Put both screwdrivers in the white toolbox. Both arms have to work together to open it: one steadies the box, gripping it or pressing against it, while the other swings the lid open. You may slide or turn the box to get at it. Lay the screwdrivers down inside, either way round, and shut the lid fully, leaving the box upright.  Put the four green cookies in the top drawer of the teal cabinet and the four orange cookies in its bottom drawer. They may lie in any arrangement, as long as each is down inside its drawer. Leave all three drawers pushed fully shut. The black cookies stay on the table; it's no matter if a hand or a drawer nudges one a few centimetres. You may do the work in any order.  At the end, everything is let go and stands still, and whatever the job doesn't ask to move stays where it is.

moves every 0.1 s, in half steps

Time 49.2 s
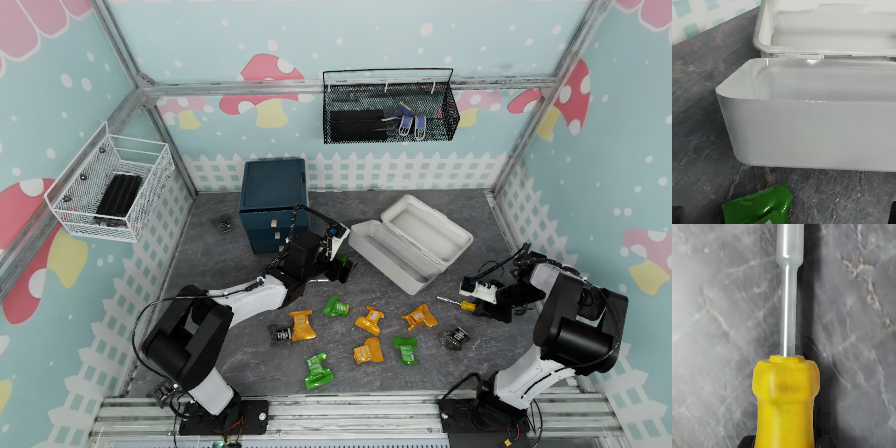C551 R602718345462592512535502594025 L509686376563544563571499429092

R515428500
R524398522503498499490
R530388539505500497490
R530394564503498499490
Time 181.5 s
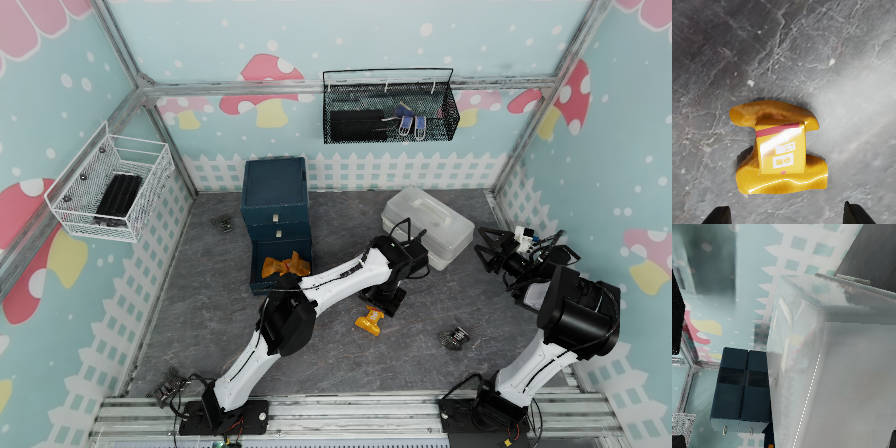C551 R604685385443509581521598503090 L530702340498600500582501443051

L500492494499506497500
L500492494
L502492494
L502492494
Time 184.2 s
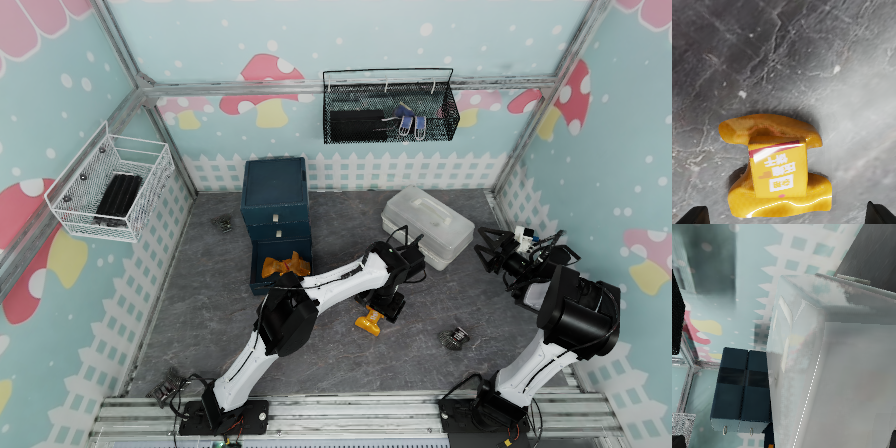C551 R604685385443509581521598503090 L530709340500600500582500443071

L504588514500492500500
L505568510499494502500
L504548508
L503532509
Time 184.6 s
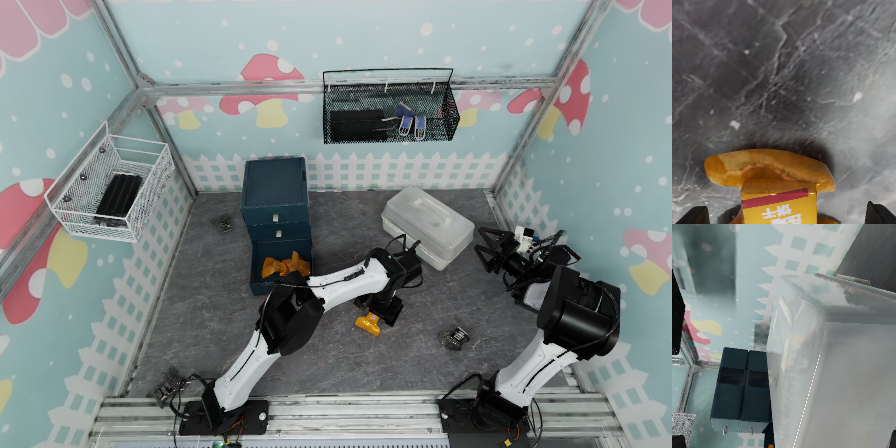C551 R604685385443509581521598503090 L530715340500600500583500444071

L500528506
L499528504
L497524503
L495516503
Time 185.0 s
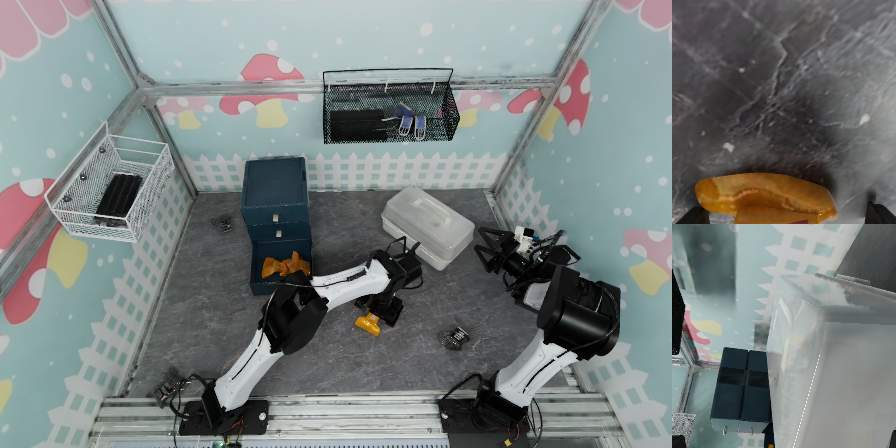C551 R604685385443509581521598503090 L530719341499600499584500445071

L497504501
hold
hold
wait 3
L500498500501500498460
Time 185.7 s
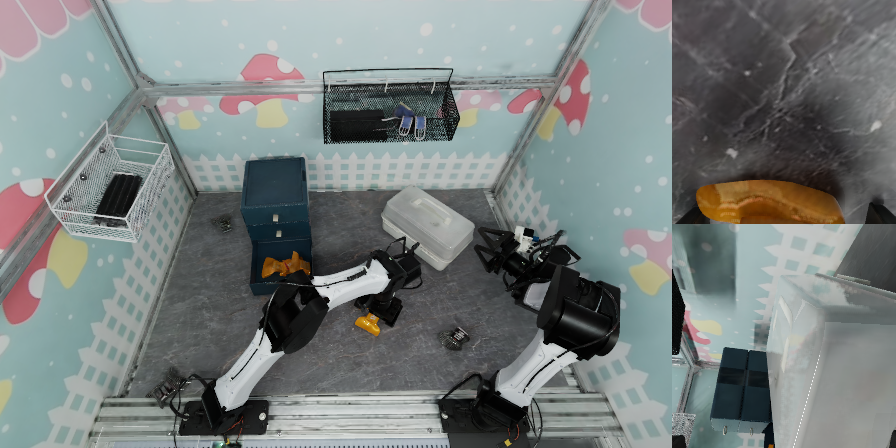C551 R604685385443509581521598503090 L530719341499600499584501446062

L500498500501500498460
L500498500501500498460
L498498499500500500469
L498498499500500500471
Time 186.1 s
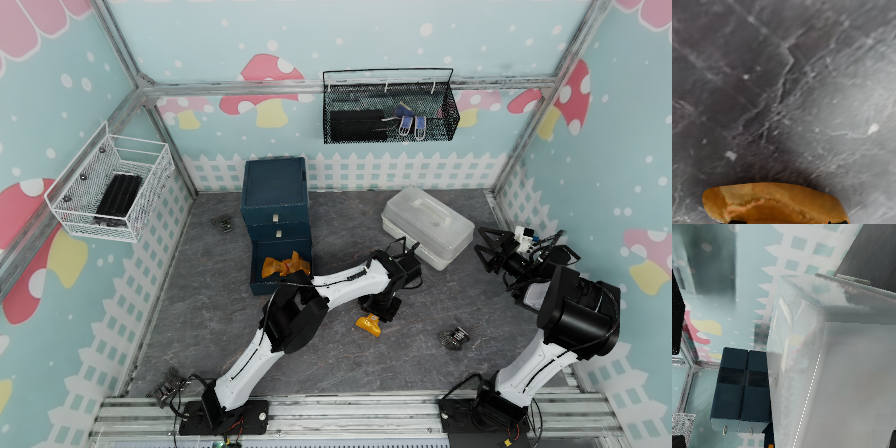C551 R604685385443509581521598503090 L530719341499600499584500446031

L498498499500500500471
L498498499500500500471
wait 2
L496464499
L492432500500496500490
L467404506499476497490
L445382514502458494490
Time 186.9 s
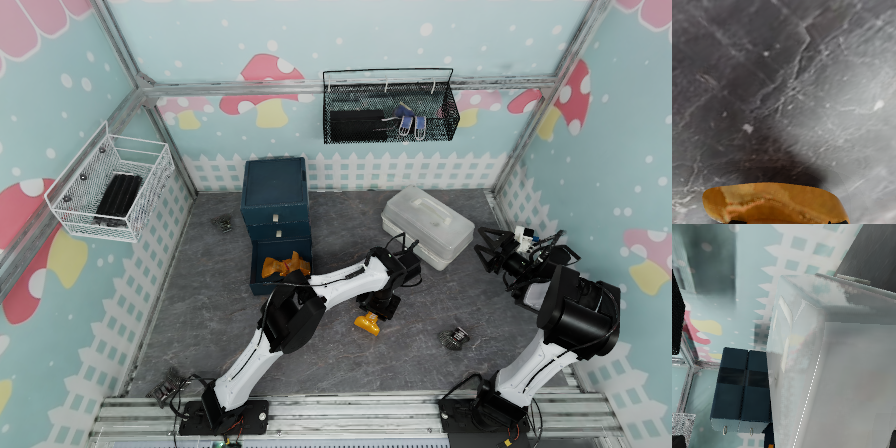C551 R604685385443509581521598503090 L528714341498600499587501450031

L404374524503424490490
L370384526501400490490
L349402526497382491490
L348414530497372491490
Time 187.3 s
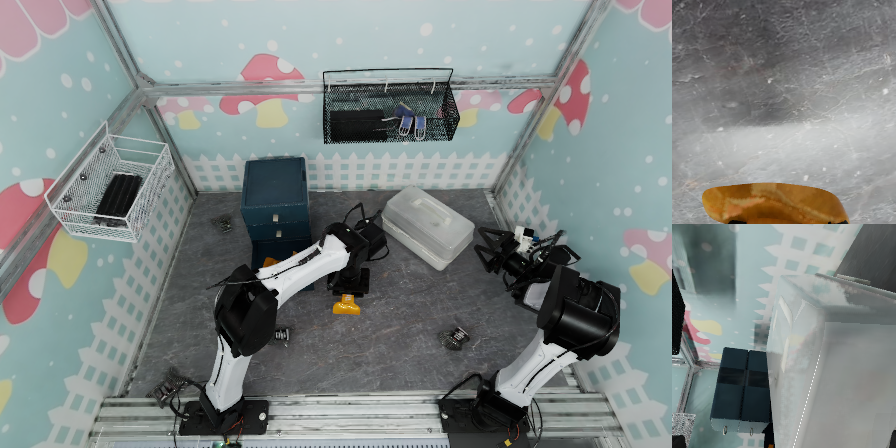C551 R604685385443509581521598503090 L507696348504600502600496497031

L351430539497366491490
L353440546497364489490
L356462557495362488490
L360476565495362488490
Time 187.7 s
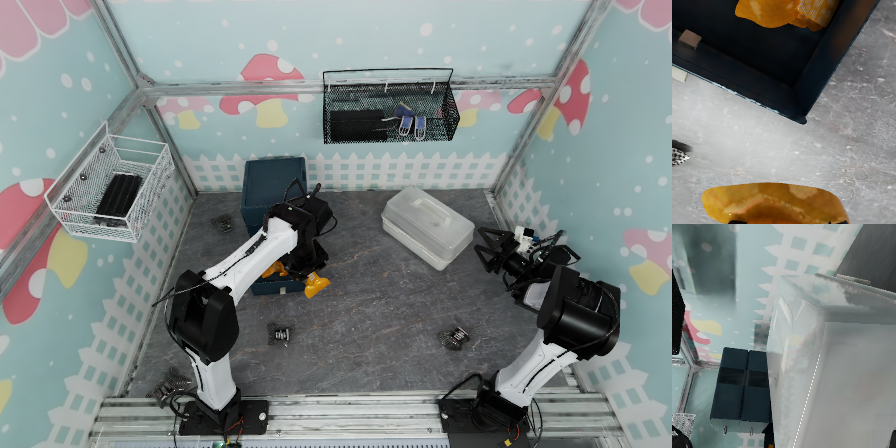C551 R604685385443509581521598503090 L481687358507600506577491563031

L368494574495364488490
L375506578498366487490
L394518576500380487490
L412530573501394490490
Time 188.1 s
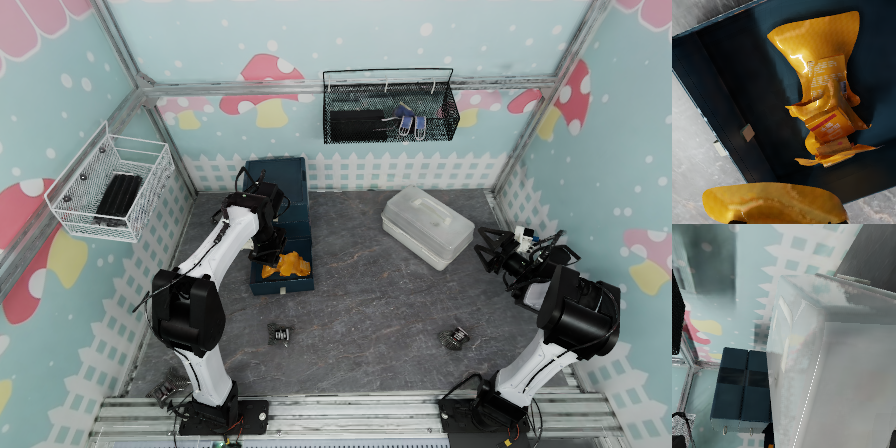C551 R604685385443509581521598503090 L459688369506599510520489597031

L447556557499424491490
L470576543500448494490
L492588527499472496490
L500594519501484496490
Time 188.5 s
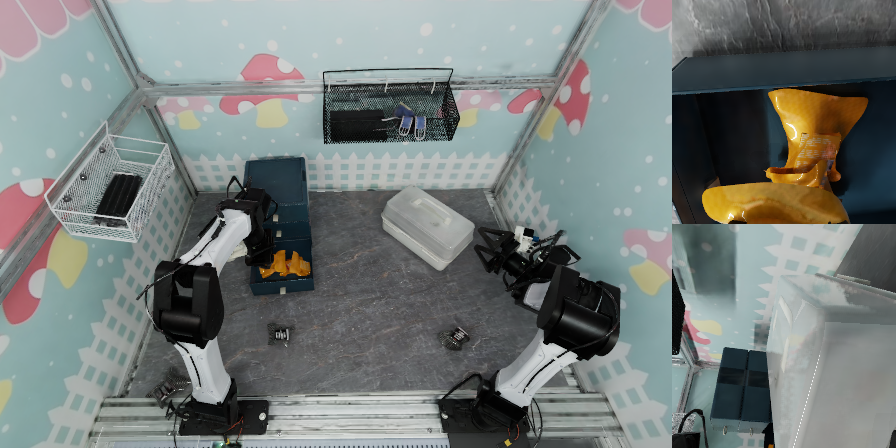C551 R604685385443509581521598503090 L453699373505599510493490599031

L504592522503492497490
L504588522505496497490
L505558523505498497490
L505532523
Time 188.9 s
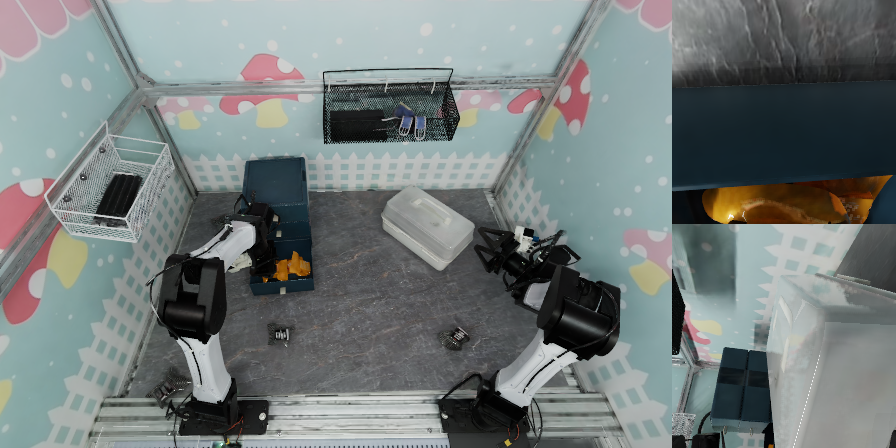C551 R604685385443509581521598503090 L452710374505599510491490599031

L504510520
L504508514
L504508508
L503510505
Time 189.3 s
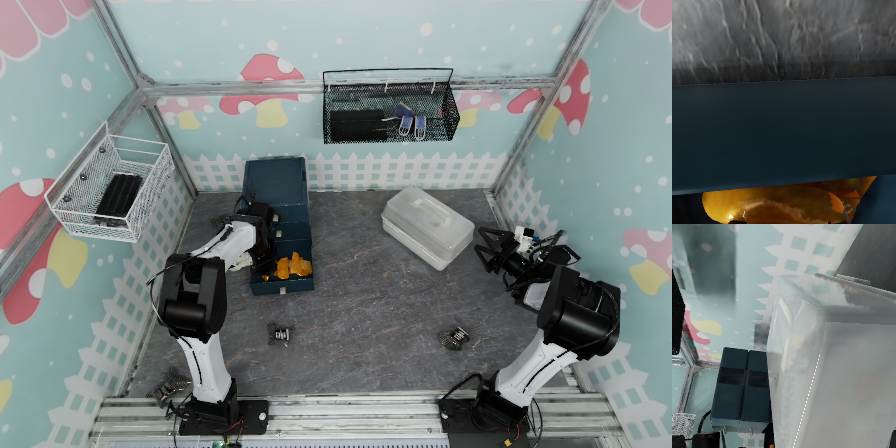C551 R604685385443509581521598503090 L453711375505599512491488599031

L503508505
L501504503
hold
hold
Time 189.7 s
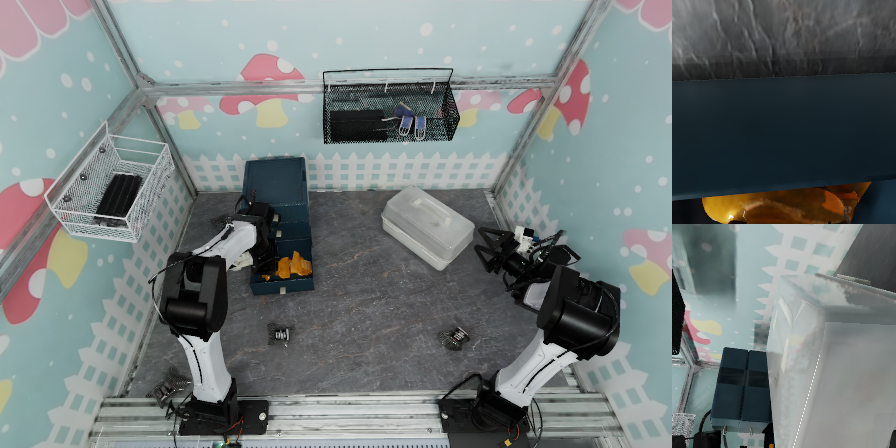C551 R604685385443509581521598503090 L453711376506599512491488599031

hold
L497502497
L497502497
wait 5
L499502497499500502522
L499502497499500502522
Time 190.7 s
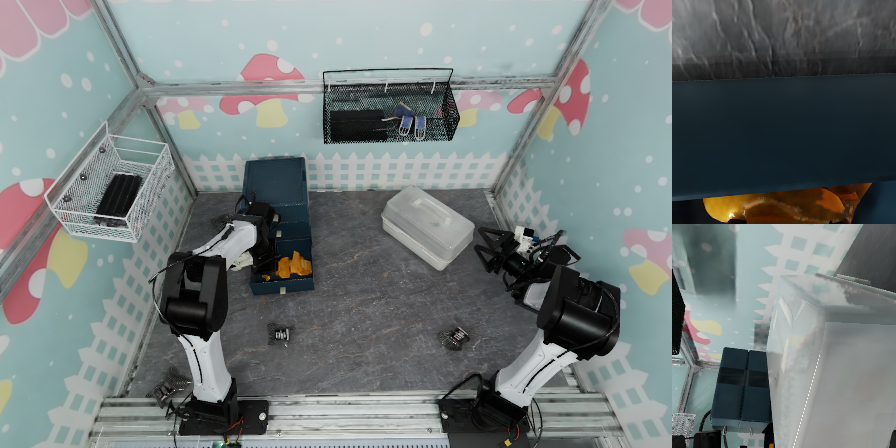C551 R604685385443509581521598503090 L453712376506599512491489599042

L499502497499500502520
L500496500
L501494503
L503494503
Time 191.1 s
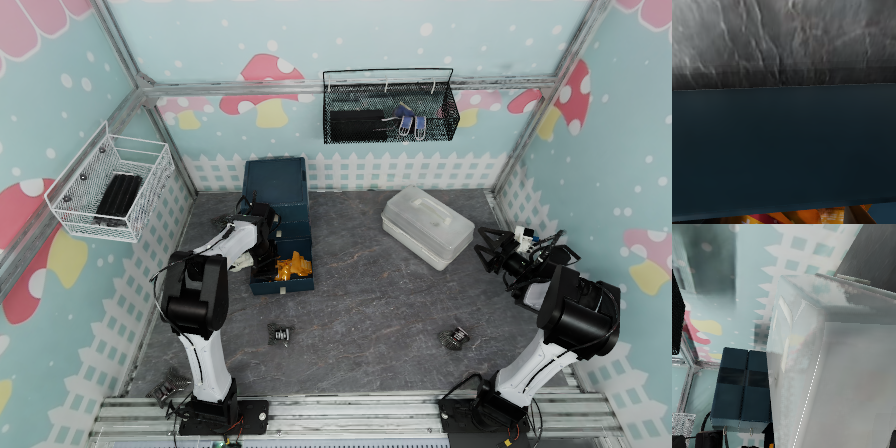C551 R604685385443509581521598503090 L453712375505599511491490599052

L502458501
L501422498
L501386498504502499500
L501362498508506502500
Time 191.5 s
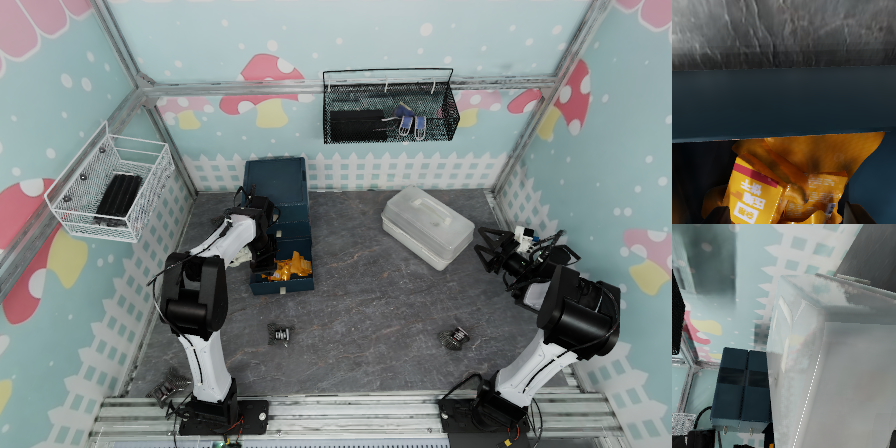C551 R604685385443509581521598503090 L453704376505599511491490599052

L499382483513518512500
L500414466516530522500
L499450449522550538500
L504470447530566551500
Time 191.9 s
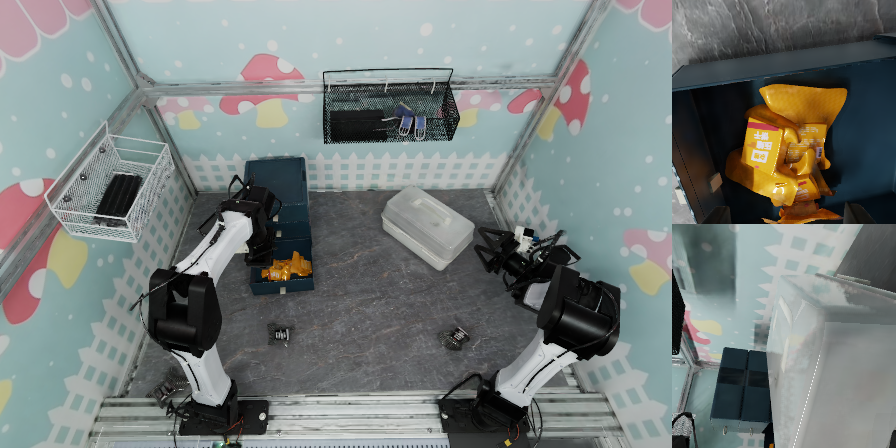C551 R604685385443509581521598503090 L453692373499598517501483598052

L500476454540580561500
L497470470550586566500
L497462484558590569500
L498458493562592570500
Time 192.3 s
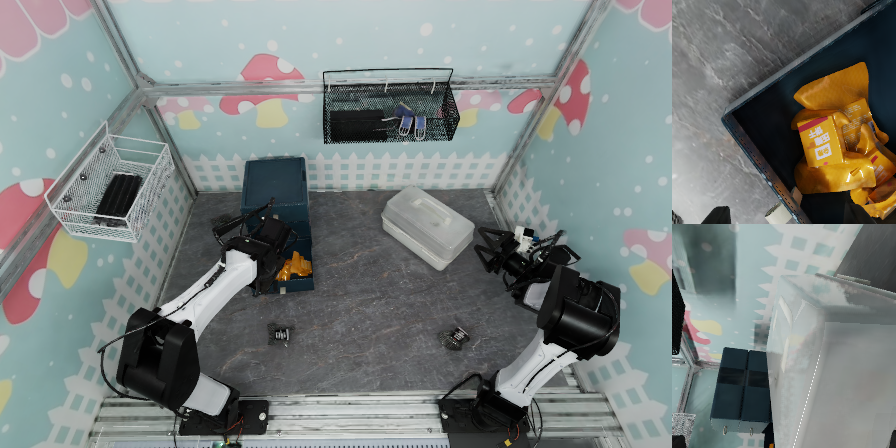C551 R604685385443509581521598503090 L453693360482592535547477585052

L503458497564592570500
L507458498566592571500
L520472496564590570500
L531482495564588569500
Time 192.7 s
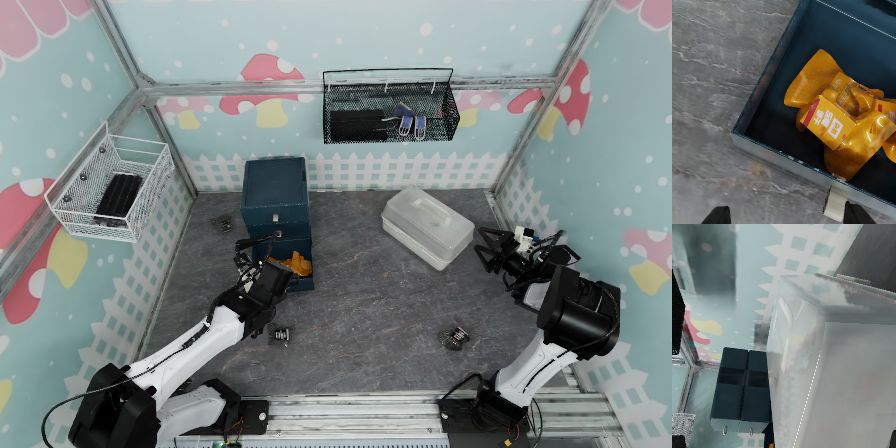C551 R604685385443509581521598503090 L453695351481570568590485541052

L544504499556570555500
L553518506548554540500
L557520518540532521500
L554524523534518506500
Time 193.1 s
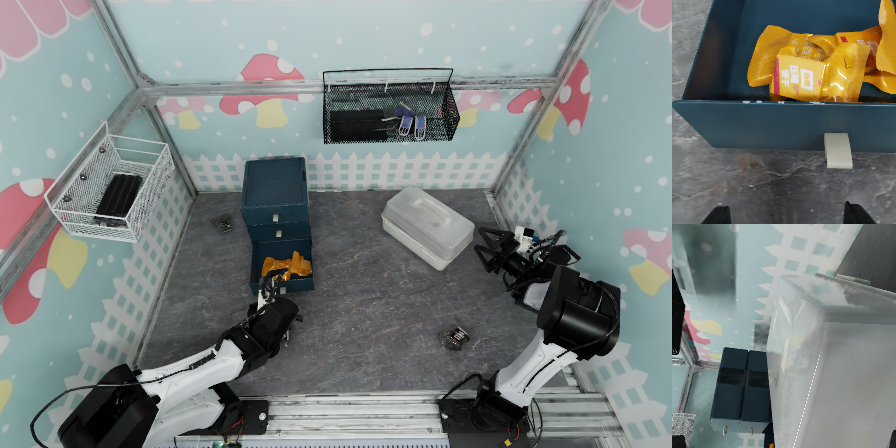C551 R604685385443509581521598503090 L458706347488558581599505511052

L549516524528508496500
L545510523526502489500
L536486524525500487500
L527474521522498484500
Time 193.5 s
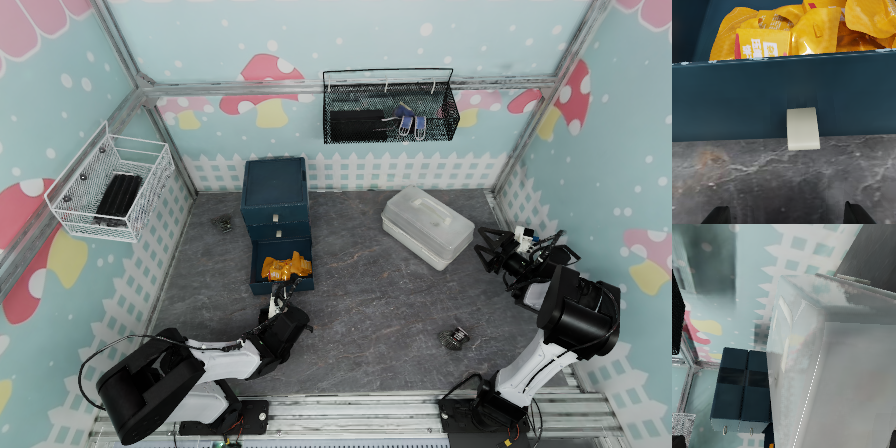C551 R604685385443509581521598503090 L463713348489554583599508508052

L517466518519498485500
L513472512516498488500
L512476510514500490500
L512478508511500491500
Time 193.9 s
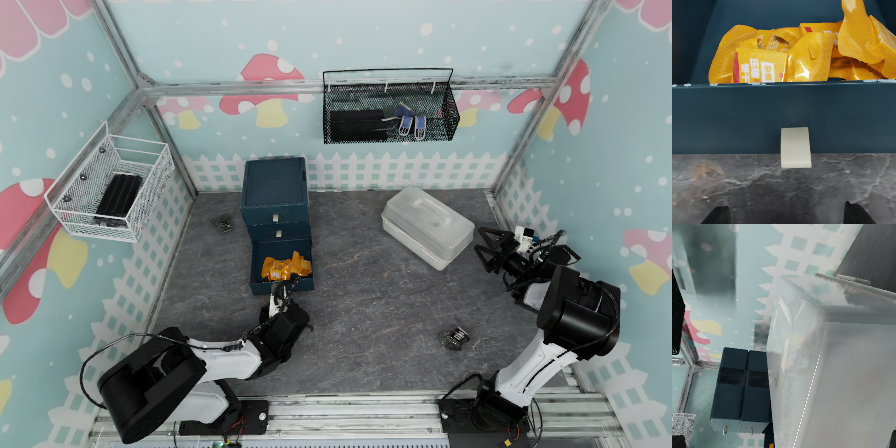C551 R604685385443509581521598503090 L463711349489551586599504510052

L509482505509500492500
L507486504506500494500
L503490503506500495500
L501496503
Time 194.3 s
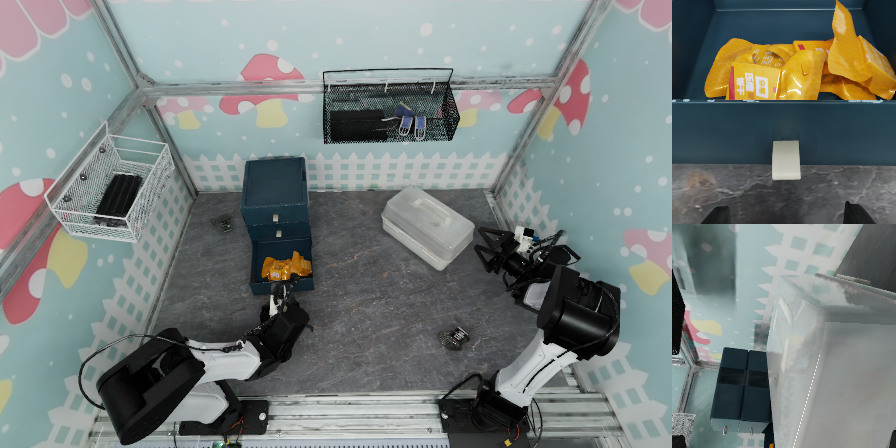C551 R604685385443509581521598503090 L464709350491548587600501510052

hold
hold
hold
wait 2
L497502522499502502493
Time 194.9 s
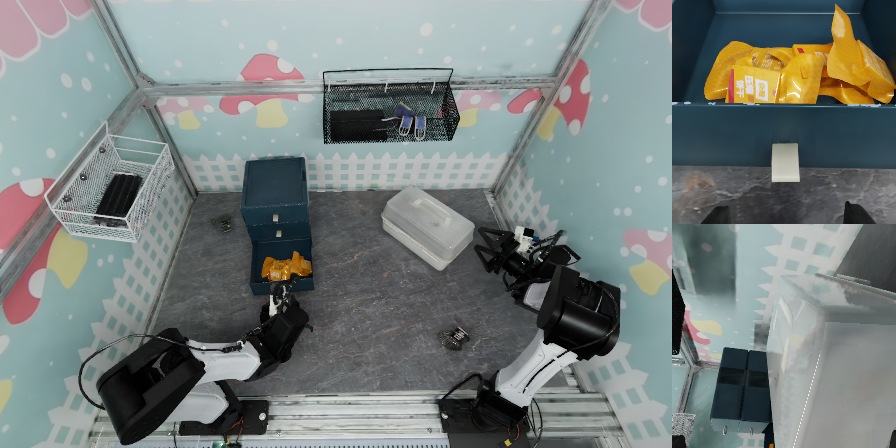C551 R604685385443509581521598503090 L465709350491547588600500510051

L494502546499502502493
L494502567
L505494577504506499500
L517484593513510498500
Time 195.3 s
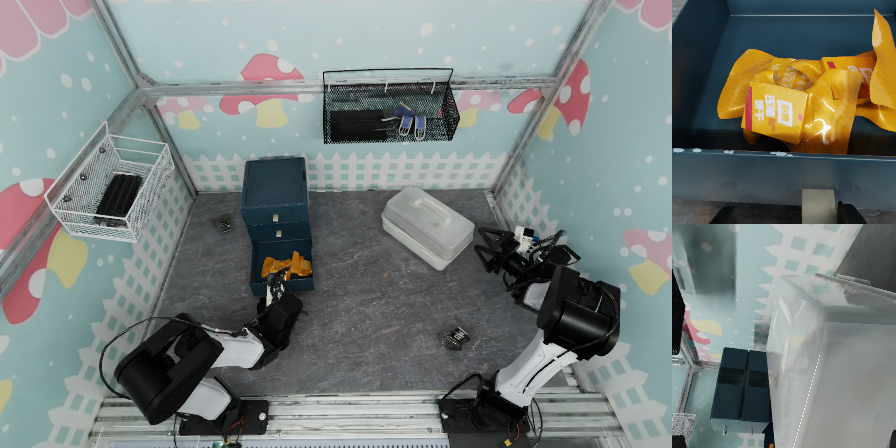C551 R604685385443509581521598503090 L460711358486548587599503514045

L519482605520512498500
L515480624528512498500
L515470639535512496500
L516464643537512495500
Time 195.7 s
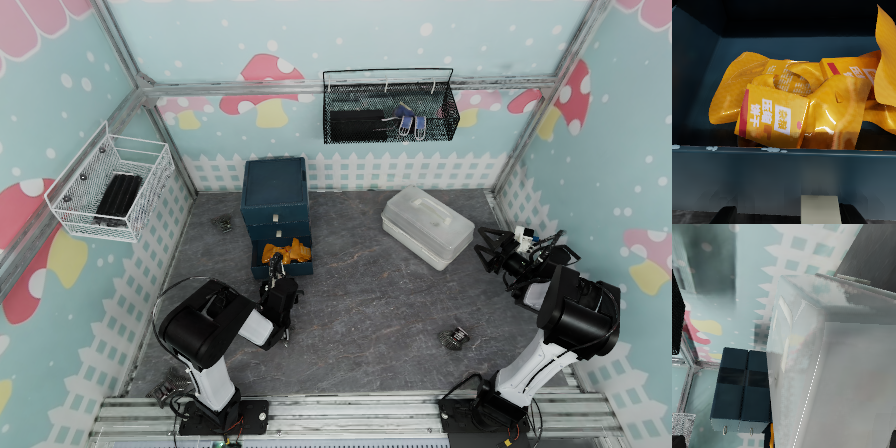C551 R604685385443509581521598503090 L459714374486542589599504514045

L514458641537512495500
L517456619528512496500
L516460597522512496500
L514468576515510498500
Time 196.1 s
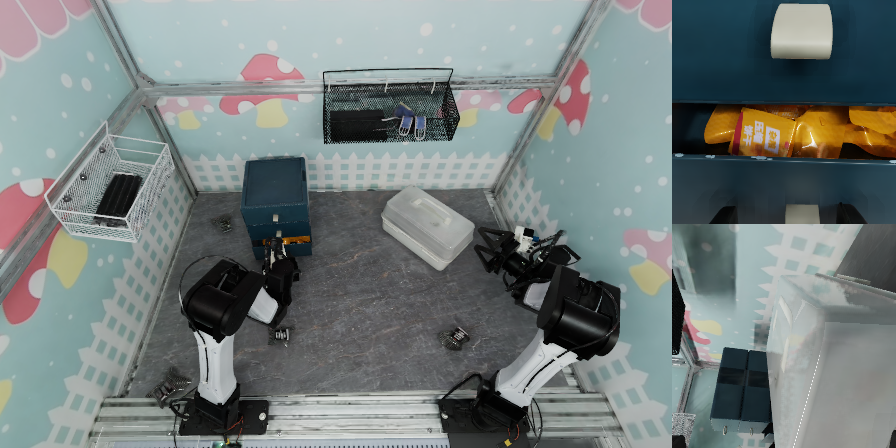C551 R604685385443509581521598503090 L459710391488532594599501513045

L509482564509510499500
L507494544504508499500
L508496528503508499500
L510500516500506500500
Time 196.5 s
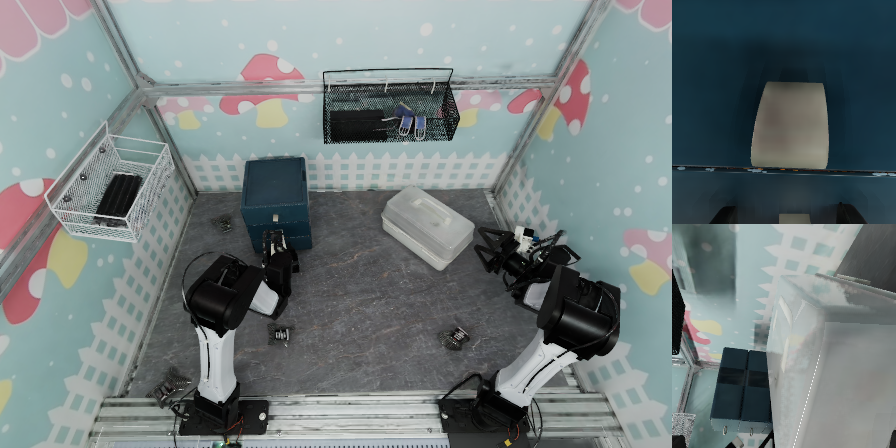C551 R604685385443509581521598503090 L459709396489529595599500512045

L508502513500506500500
L508502513
L508502513
L507502511
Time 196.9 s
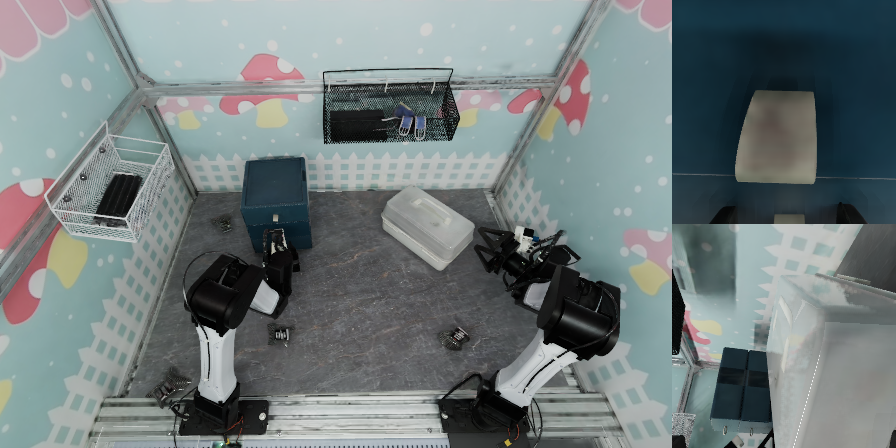C551 R604685385443509581521598503090 L460709397490529595599500510045

L502502507
L501502504
hold
hold
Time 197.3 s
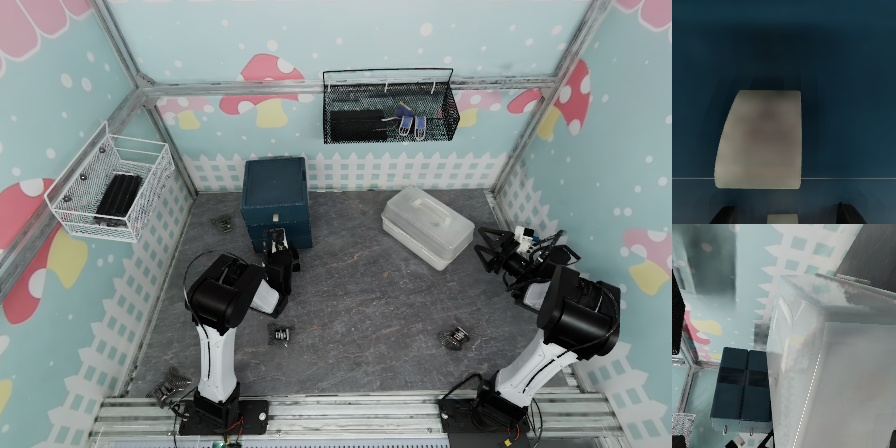C551 R604685385443509581521598503090 L461709398492529595600500509045

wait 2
L497500503
L498500508
L498500506
L499500504
hold
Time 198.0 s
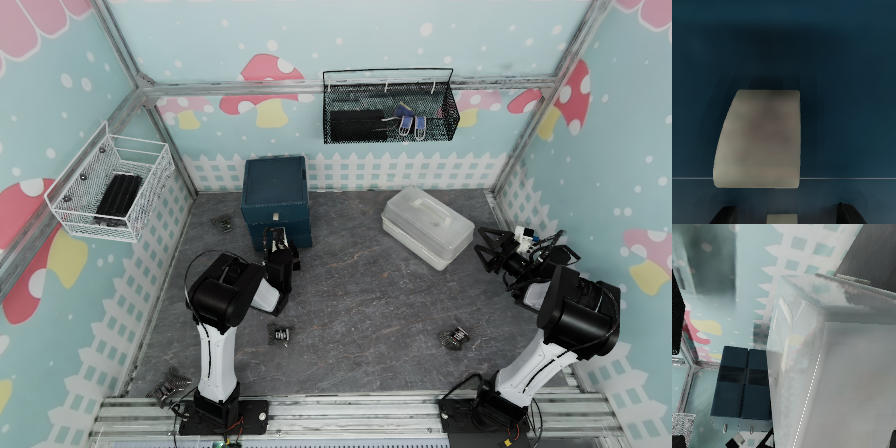C551 R604685385443509581521598503090 L461709399491529595600500509045

hold
L500492479
L502484459
L503464457
L502440461
L505412478
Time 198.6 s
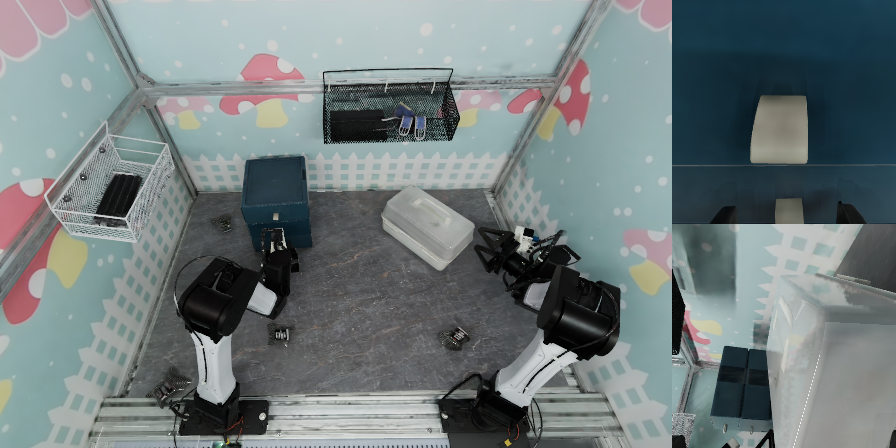C551 R604685385443509581521598503090 L460704395492529595600500509045

L502410482
L499438496
L499462510
L498488520495500503500
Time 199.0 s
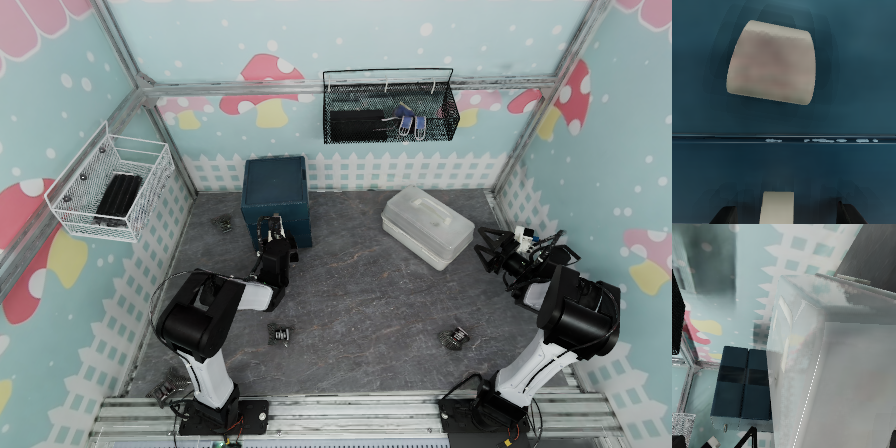C551 R604685385443509581521598503090 L461693397492527596600499509045

L498500518493500502500
L499506510
L503510503
L501510498
